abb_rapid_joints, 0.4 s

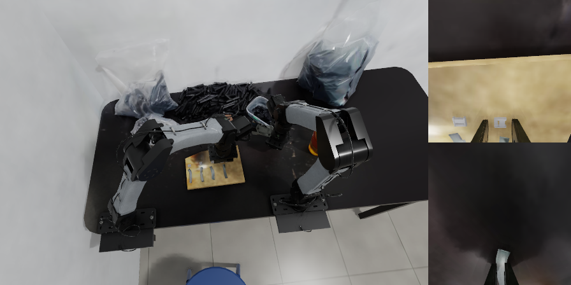R joints 9 91 47 -46 0 -47, 240 -273 13, 0 -1 -100, 83 -56 1, 9. L joints -62 124 94 -60 0 -64, 190 -52 27, 0 -1 -100, 3 -100 1, 25. Camera -173 3 854, 47 -3 -88, -10 -100 -2
T_ROB_R: MoveAbsJ [9.3,91.0,46.7,-45.6,0.2,-47.0], vmax, fine, tool0;
T_ROB_R: g_MoveTo 8.9;
T_ROB_L: MoveAbsJ [-62.3,123.7,93.5,-59.8,0.1,-63.9], vmax, fine, tool0;
T_ROB_L: g_MoveTo 24.7;

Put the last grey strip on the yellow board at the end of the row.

T_ROB_R: MoveAbsJ [9.5,85.5,46.8,-46.1,0.3,-46.7], vmax, fine, tool0;
T_ROB_R: g_MoveTo 0.0;
T_ROB_L: MoveAbsJ [-62.2,119.6,93.3,-60.0,0.2,-63.6], vmax, fine, tool0;
